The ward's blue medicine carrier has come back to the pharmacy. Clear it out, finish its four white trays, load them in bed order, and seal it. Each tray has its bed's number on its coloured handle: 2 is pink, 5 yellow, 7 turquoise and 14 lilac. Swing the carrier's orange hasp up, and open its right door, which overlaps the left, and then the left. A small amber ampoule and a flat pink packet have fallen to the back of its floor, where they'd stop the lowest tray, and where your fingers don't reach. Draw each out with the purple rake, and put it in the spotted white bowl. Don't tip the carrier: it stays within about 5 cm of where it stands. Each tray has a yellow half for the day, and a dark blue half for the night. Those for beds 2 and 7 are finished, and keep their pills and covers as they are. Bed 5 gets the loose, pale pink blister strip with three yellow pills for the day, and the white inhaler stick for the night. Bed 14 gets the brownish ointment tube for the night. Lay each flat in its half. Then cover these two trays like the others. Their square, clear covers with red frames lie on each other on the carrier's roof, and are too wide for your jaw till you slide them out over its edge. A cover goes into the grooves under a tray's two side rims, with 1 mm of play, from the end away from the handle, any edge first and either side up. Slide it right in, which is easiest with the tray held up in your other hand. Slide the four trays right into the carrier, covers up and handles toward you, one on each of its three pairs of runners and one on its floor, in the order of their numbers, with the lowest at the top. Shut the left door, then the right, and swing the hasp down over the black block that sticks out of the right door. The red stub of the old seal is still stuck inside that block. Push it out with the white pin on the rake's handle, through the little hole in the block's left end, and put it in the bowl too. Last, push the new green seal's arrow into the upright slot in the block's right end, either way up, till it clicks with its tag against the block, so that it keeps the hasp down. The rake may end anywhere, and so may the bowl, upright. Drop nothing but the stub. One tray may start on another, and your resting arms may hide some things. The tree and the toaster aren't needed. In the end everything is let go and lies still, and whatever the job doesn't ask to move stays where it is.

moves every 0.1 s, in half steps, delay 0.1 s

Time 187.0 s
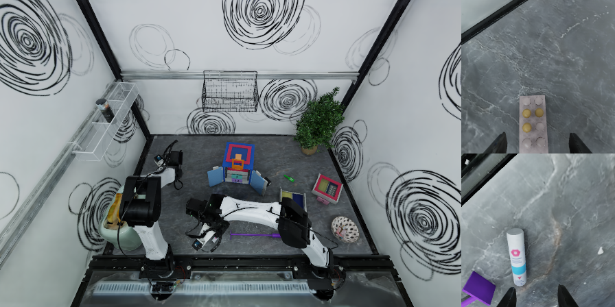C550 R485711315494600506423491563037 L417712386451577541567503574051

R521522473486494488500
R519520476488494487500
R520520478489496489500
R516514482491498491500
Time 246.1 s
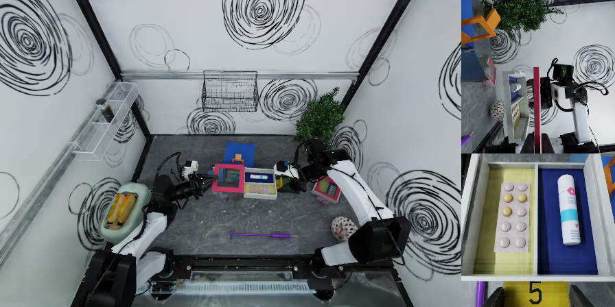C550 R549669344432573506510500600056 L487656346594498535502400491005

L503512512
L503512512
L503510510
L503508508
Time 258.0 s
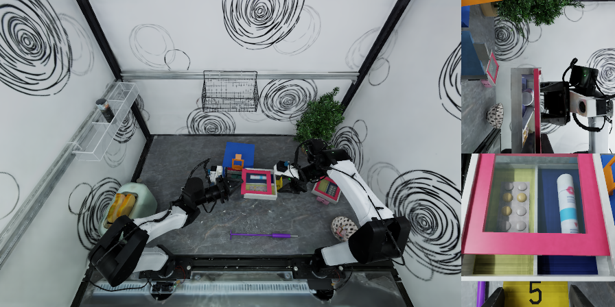C550 R549669344432573506510501600056 L512664347593502536503400499004

L534498496500510502497
L528496495500510502497
L523496493500508502497
R496498500 L519496494500508500497
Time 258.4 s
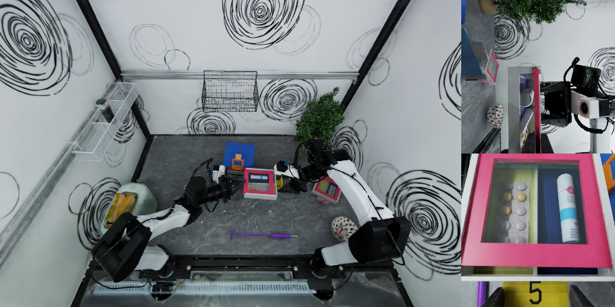C550 R549669344432573506511501599056 L514664347594503535503400500004

L519496494500508500497
L517496494500508500497
L517496494500508500497
L515496492500508500497
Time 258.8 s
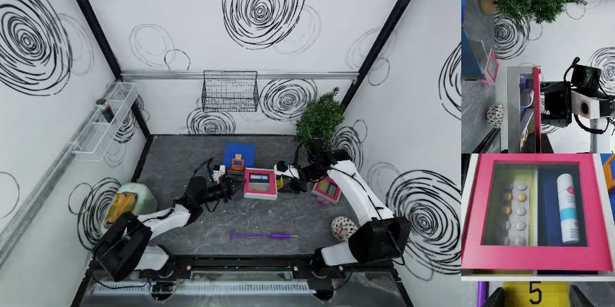C550 R549669344432573506511501599056 L515664347594503535503400500004

L511496493500508500497
R496500498 L509496491500506500497
R496500498 L507496491500506500497
R496500498 L507496491
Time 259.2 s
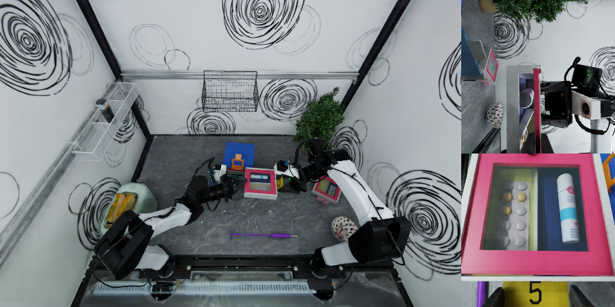C550 R549669345432573507511501599056 L516664347594503534503400500004

R496500498 L505498491
R496500498 L505498491
R496500498 L502498496500502500497
R496500498 L498498500
R496500498 L498498500500500500514
R496500498 L498498500500500500509
R496500496 L496500502500500500506
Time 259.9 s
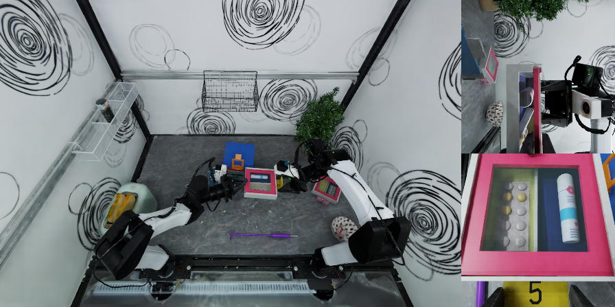C550 R549669344432573507510500599056 L517664346595503532503400500010

L489506511500494500500
L486506516498490502500
L488508516498490502500
L488506516498490500500
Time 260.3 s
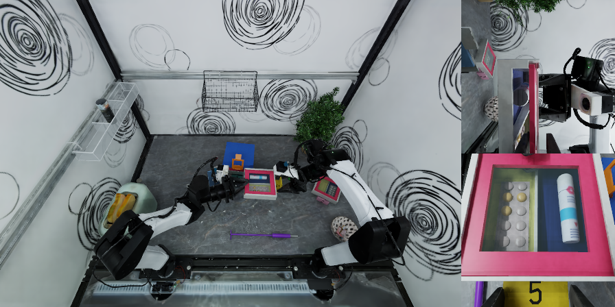C550 R548669344432573506508499600056 L518663345596503529503400499013

L489506513500492500500
L491506509500494500500
L495506505
L496506500
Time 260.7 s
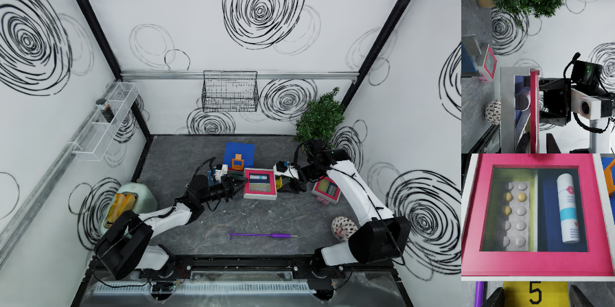C550 R548669344432573506509500600056 L517663347595503532503400500013

L481508494498504502500
L467510490498508502500
L449512492501510508500
L442514487503514512500
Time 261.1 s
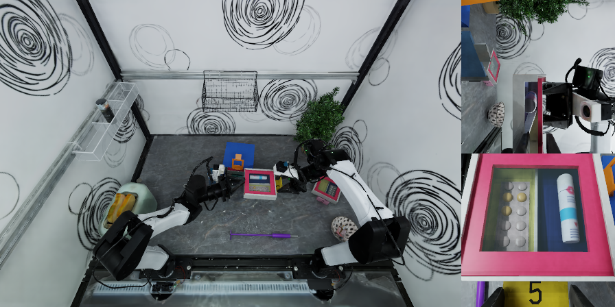C550 R548669344432573506509501600056 L512665348594504534504400501013

R495498505500516502490 L446526490511518527500
R487496510500532502490 L455542493517522542500
R473492497502554504490 L460550503525528561487
R462484488507570505490 L457540513537534572487
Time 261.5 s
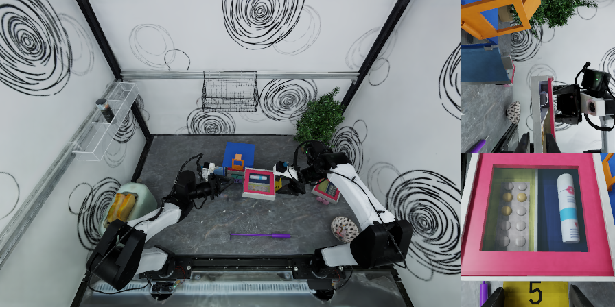C550 R548670344432573508515503599056 L503668350593512534514401497013

R457482479509584507490 L452530524544536579500
R460478487511598509490 L446542524544538585500
R457478497514606512490 L445556527539536590500
R457478509518612516490 L439560531539534592500
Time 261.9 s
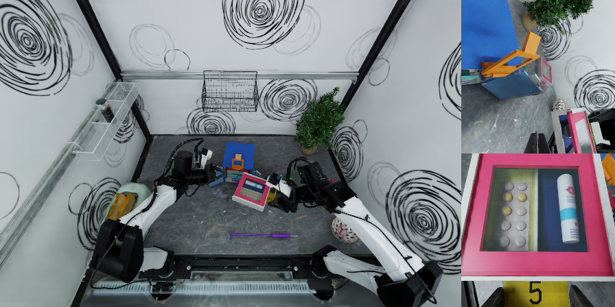C550 R539670331435572525540504591056 L496668360588536532545415472000

R451490528519612522490 L436552536541532592500
R447500545523612527490 L434544542543530592500
R446522569524612529490 L435538546543528590500
R445538579526610531490 L437532550543526588500
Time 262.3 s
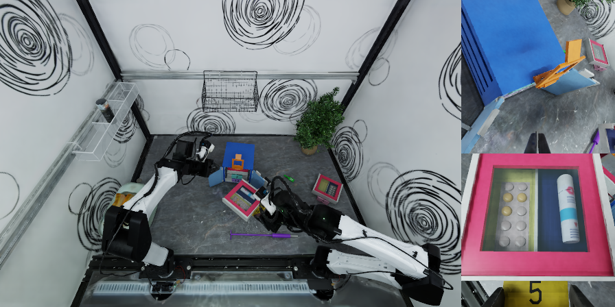C550 R526678320451574546571504570056 L486673370566566535572456447000

R446550585528606529490 L451526546537522574500
R445552581532600528490 L466520540531520561500
R446542573533586524490 L488532534523514540500
R447528567533576520490 L506542530515512524500
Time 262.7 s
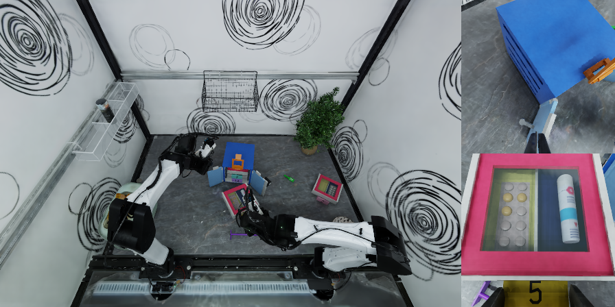C550 R518695325473575560592501540056 L479677378546577544577491436000

R451498576534560518490 L518554518506510513500
R458486586534548512490 L521566508497508506500
R476480583533536506490 L518550500494506503500
R488480582530528500490 L516526498
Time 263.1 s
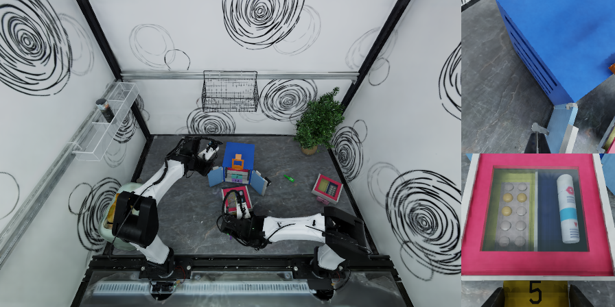C550 R510708330490575566599502514056 L479685382539580546575502433000

R498470569532522498490 L514508496
R500462554532518498490 L513504494
R499456544532514498490 L513506492
R501456540530514498490 L511506493
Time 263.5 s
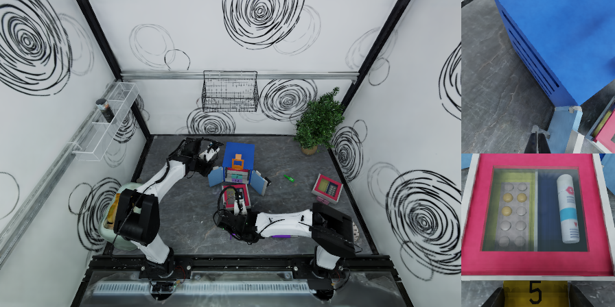C550 R509711335493574566600501508056 L480687382539580546574502433000

R503458540530512498490 L507506493
R505462540530512496490 L505506495
R508466535528512497490 L504506496
R510468533526510495490 L504506496
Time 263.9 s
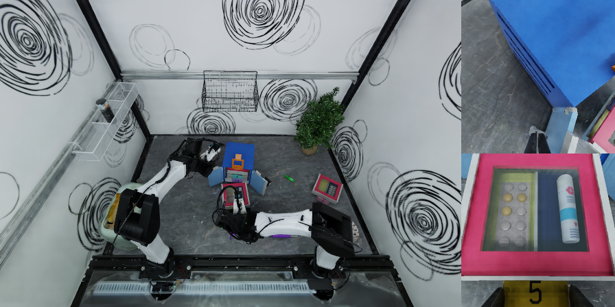C550 R508709336494572569600502507056 L480687382540580546574502432000

R511472527522510495490 L502502496
R513476521518508496490
R512484517514506496490
R509490511510504497490
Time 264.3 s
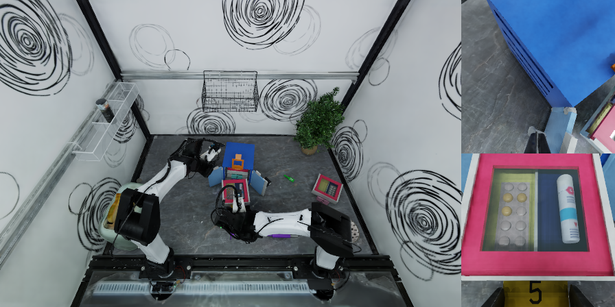C550 R508707338495568573600502505056 L481687382540580545573502432000

R507494507506502497490
R506500501
R504502500
R502504498
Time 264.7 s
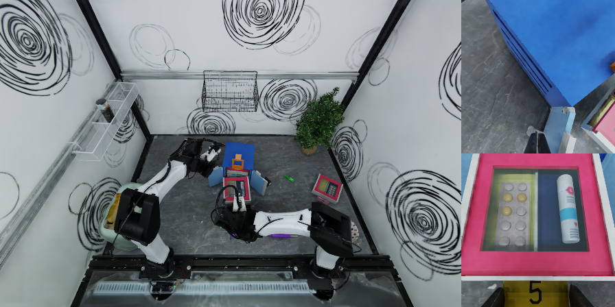C550 R508705340498564576600501503056 L481687381540580545573501432000

R502504498
R502504498
R504504498
R502504498
R502504498
R502504498
R502504498
R502504498
hold
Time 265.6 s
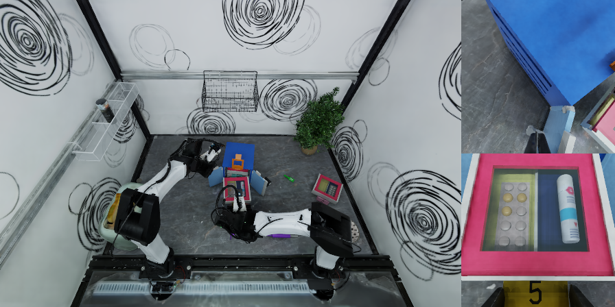C550 R509705340498564576600500503056 L481688381540580544573501432000

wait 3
R499500506500502500490
R498500514500504500490
R498500514
R495498511
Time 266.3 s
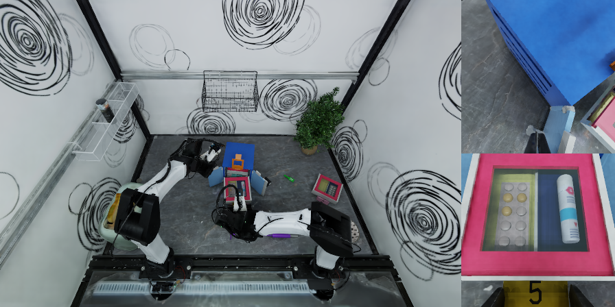C550 R510706341499565576600500502056 L481688381540580544573501432000

R489494511500502502490
R486492516500502504490
R484492520502504504490
R484492522502504504490
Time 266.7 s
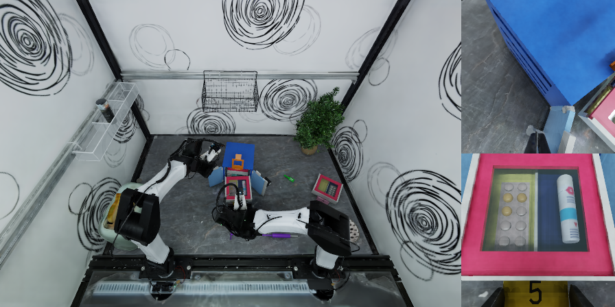C550 R510706342501565576600499500056 L481688381540580544573501432000

R484492516
R485490512
R487490510
R485490510
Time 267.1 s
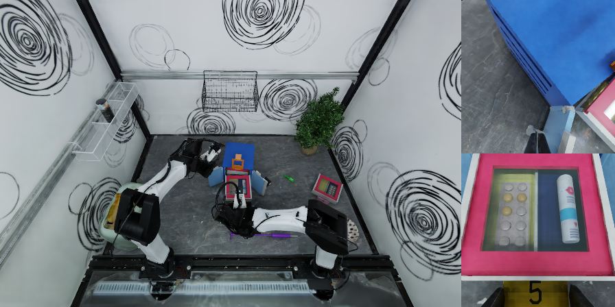C550 R510707344502565576600499499056 L481688381540580544573501432000

R485490510
R485490510
R487490508
R487490508503502506490
R487490508503502506490
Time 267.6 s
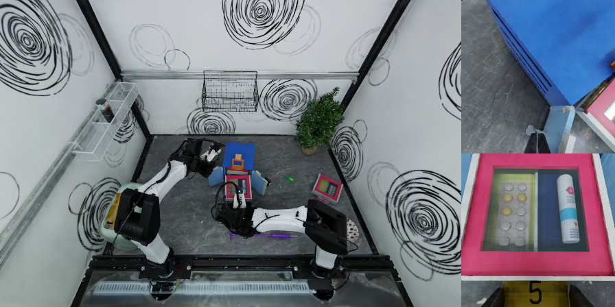C550 R510707344502565576600498499056 L481688381540580544573501432000

R487490508503502506490
R489492507
R489492507
R491492507
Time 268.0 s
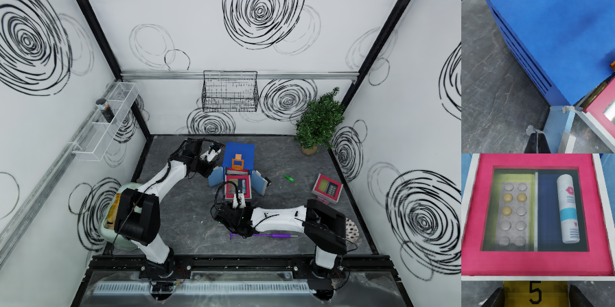C550 R509706344502565576600499498056 L481688381540580544573501432000

R492494497
R492496487502500502490
R491496479500498502490
R493498473
R494496470502494500490
R496494468504490500490
R501494476504492500490
R508494481
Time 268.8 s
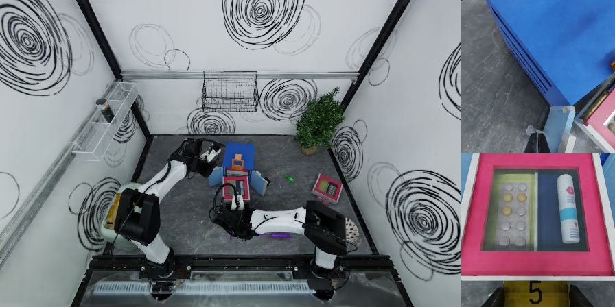C550 R507707342499565576600500500056 L481688381540580544573501432000

R510490485
R511488487
R511488487
R510490485
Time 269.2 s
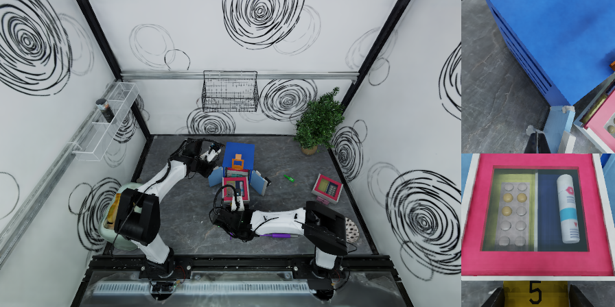C550 R507707341499565576600501501056 L481688381540580544573501432000

R509490489
R507494493
R508500497
R506502499
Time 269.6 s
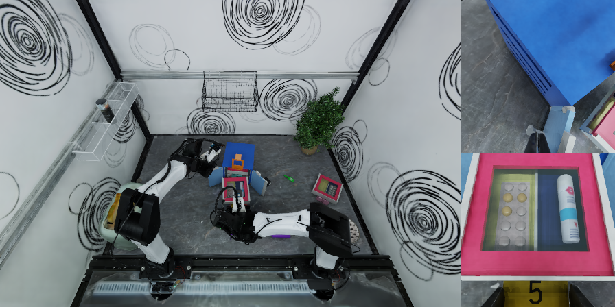C550 R508705340497564577600501503056 L481688381540580544573501432000

R504502500
R502502500
hold
hold
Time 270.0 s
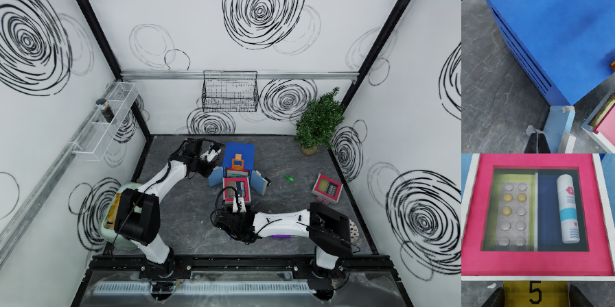C550 R508705340498564577600500502056 L481688381540580544573501432000

hold
R501504506498502500490
R502506514500504500490
R502508518500506498490
R499510522500506498490
R498510518
R496508519
R496506521500506500490
R495506527500506500490
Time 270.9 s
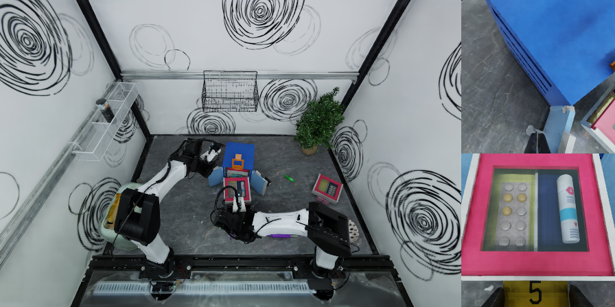C550 R509706340499564577600499502056 L481688381540580544573501432000

R494506531500508500490
R494506533500508500490
R493506525500506500490
R496506519
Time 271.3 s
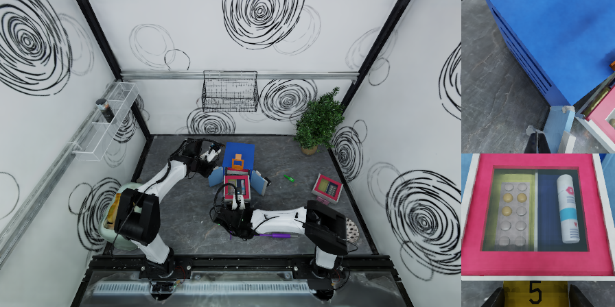C550 R508706343501564577600500499056 L481688381540580544573501432000

R496508515
R495508513
R497508512
R495506513
R497506510
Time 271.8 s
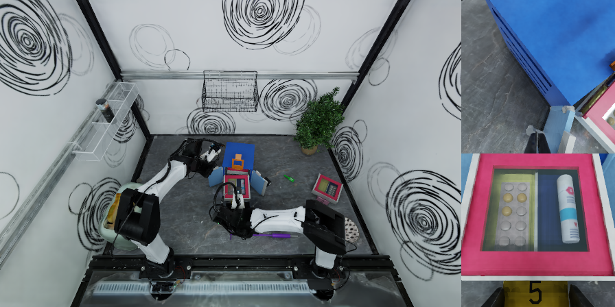C550 R508706344502564577600500498056 L481688381540580544573501432000

R499504506
R500502502
R498500502
hold
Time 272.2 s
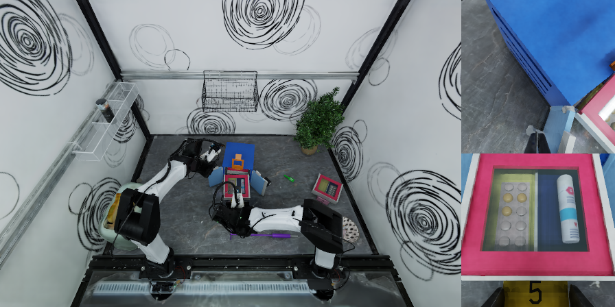C550 R508707345502564577600499497056 L481688381540580544573501432000

R502500500
R508502497
R508502497
R508502497
R512504499500500498490
R516506500
R519504504500502498490
R517502506500504498490
R513502505
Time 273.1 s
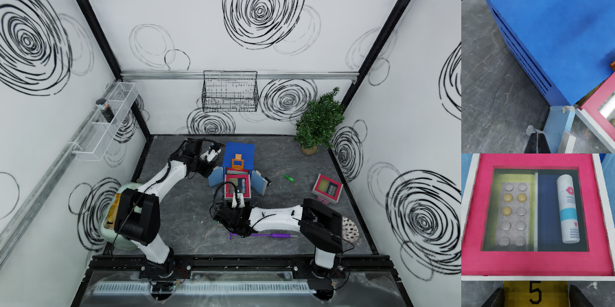C550 R509707345504563577600498497056 L481688381540580544573501432000

R512502503
R511502507
R510500513498506500490
R508500517498506500490
R507500521498508500490
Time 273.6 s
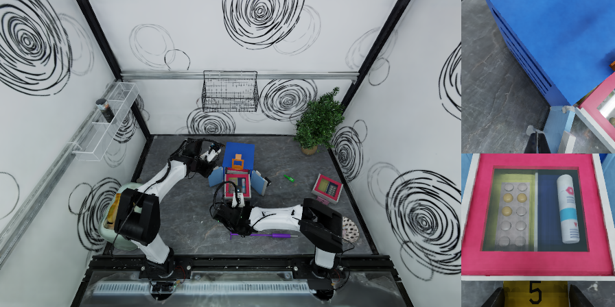C550 R509707346503563577600499496056 L481688381540580544573501432000

R509504521498508498490
R508506519496508496490
R507502511491508495490
R507498507485508496490
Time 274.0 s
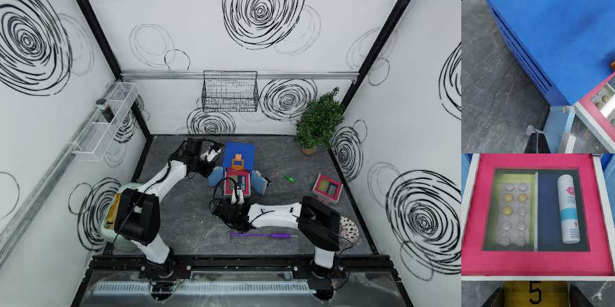C550 R508707349504563577600500494056 L481688381540580544573501432000

R503490508486508498490
R499486508488506501490
R501492506492504501490
R502496502494502501490
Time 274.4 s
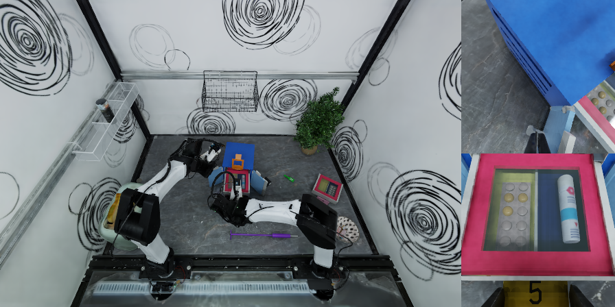C550 R508705351507568573600499491056 L481688381540580544573501432000

hold
hold
hold
R502496504492506499490
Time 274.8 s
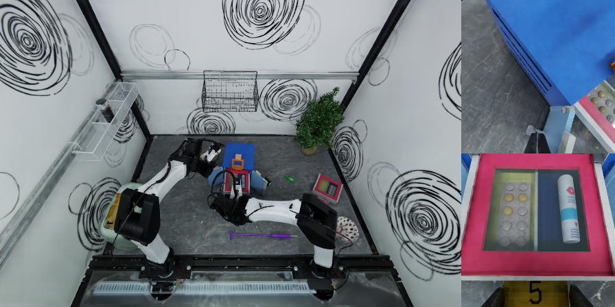C550 R507705351507568573600499491056 L481688381540580544573501432000

R503496508488510497490
R496492519488512499490
R493492525490510501490
R496494533494504501490
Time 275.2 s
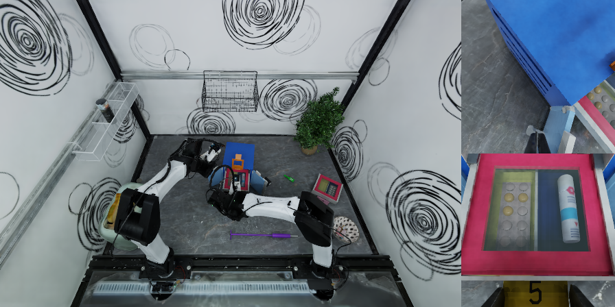C550 R506703354510571569599499487056 L481688381540580544573501432000

R498496536
R500498538
R503500542
R505500544502498500490
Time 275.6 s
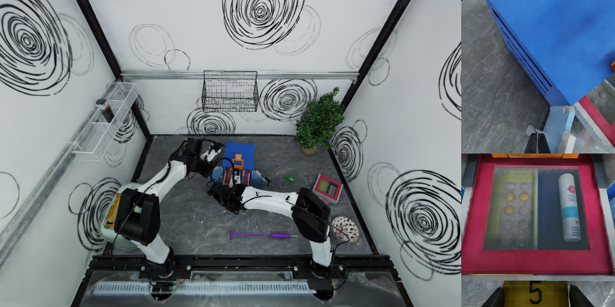C550 R507702359511573567599499484056 L481688381540580544573501432000

R505500542
R504500530
R500500518
R499500508500500498515
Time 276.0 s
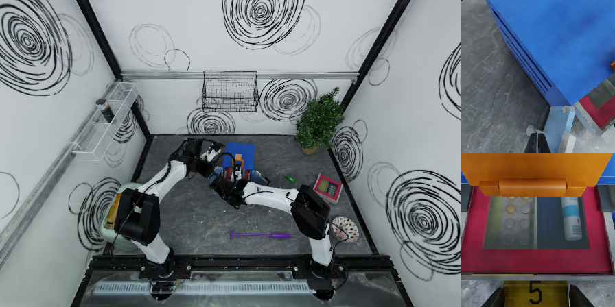C550 R508702365511573568599500485056 L481687381540580544573501432000

R499500506500500498515
R498502504500500498512
R499514494
R499518492496498496500
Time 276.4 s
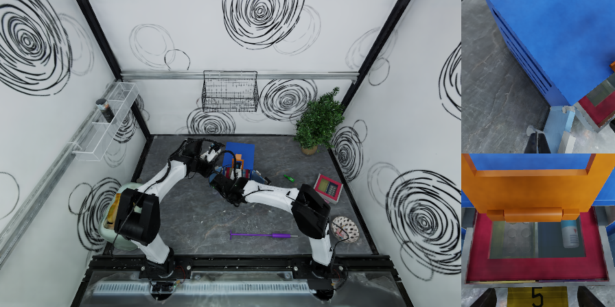C550 R507700367511571569599501483070 L481687381540580544573501432000

R499518492496498496500
R499516492
R499510492
R493496495512498501500
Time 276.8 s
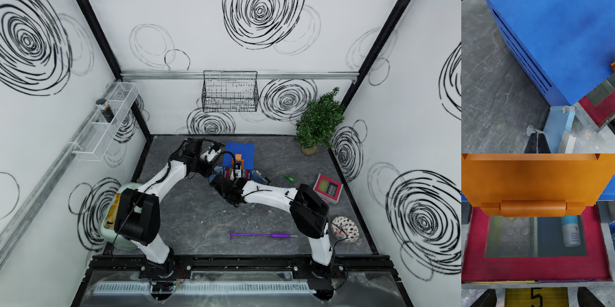C550 R508702367512572569599500483070 L481687381540580544573501432000

R485486496527498503500
R484478488547498503500
R477464477563496505500
R478456466569496506500
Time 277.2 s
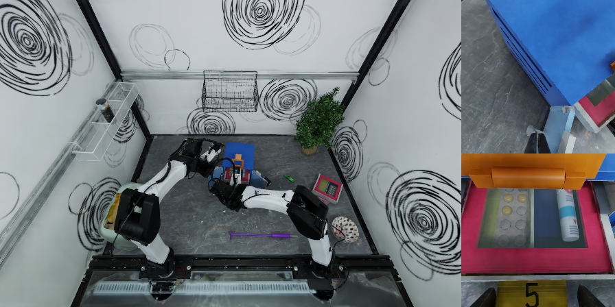C550 R508705365514564576599497485070 L481687381540580544573501432000

R480446466571496508500
R485450474557496509500
R491460479543498507500
R491458491527500511500
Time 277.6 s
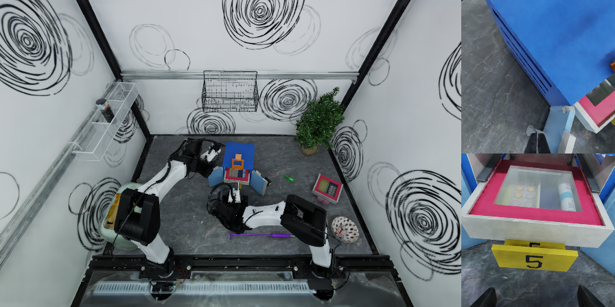C550 R508708357512541590599494490070 L481687381540580544573501432000

R490460499520500512500
R490466501512500513500
R494472499509500509500
R496476496507500509467
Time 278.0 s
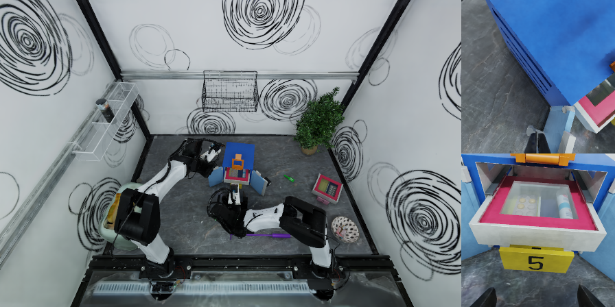C550 R507705357511535593599496490070 L481687381540580544573501432000

R496478496505500507466
R495480495503500508482
R494482497503498506500
R496488498
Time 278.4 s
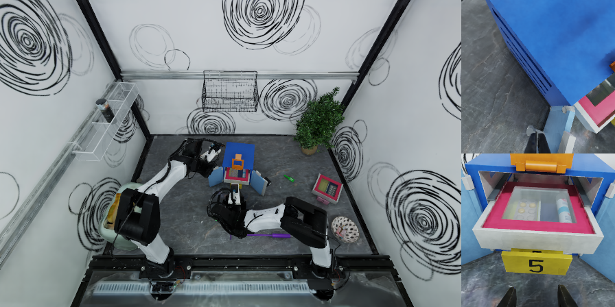C550 R507703357510533594599498490037 L481687381540580544573501432000

R500496500
R502500516
R502500534
R504500550
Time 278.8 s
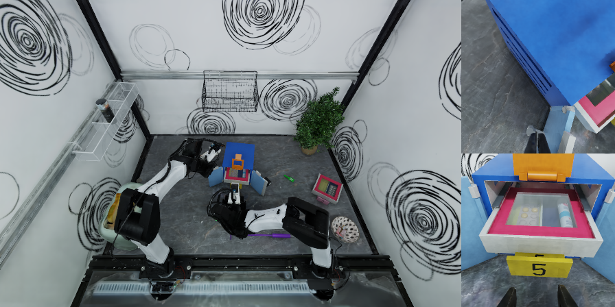C550 R506702357509532594600500490037 L481687381540580544573501432000

R505502560
R504506564
R500510564496494500500
R498512567496494500500
